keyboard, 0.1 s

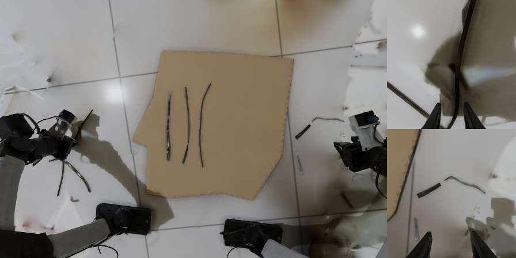R 410 625 -83, -9 97 23, 95 1 31, 49. L -471 727 -97, 0 100 0, 90 0 -43, 31. Camera 746, -5 100 -7, 100 5 0

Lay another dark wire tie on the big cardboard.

L> d1 x3
